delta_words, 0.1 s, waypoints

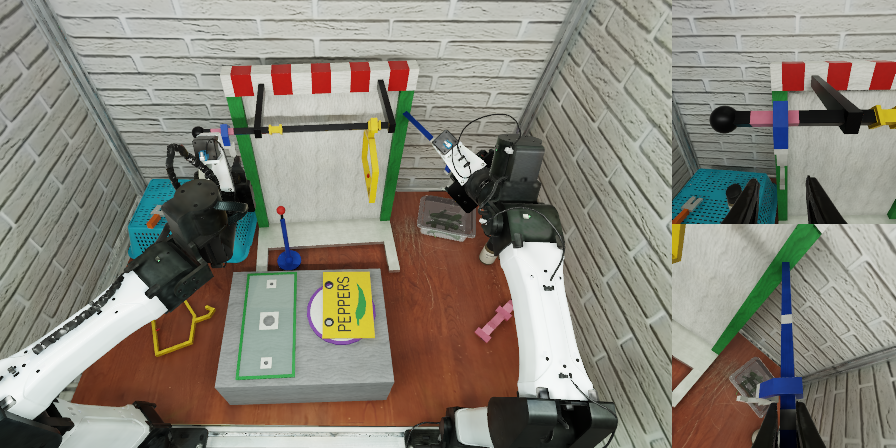R 244 490 533, -9 41 91, 70 -62 35, 13. L -190 451 495, -7 1 100, 100 0 7, 32. Camera 903, 1 78 62, 100 -1 0

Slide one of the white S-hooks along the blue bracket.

R left 4 down 3 away 11 cw 1 L up 1 tipaway 0 open 1
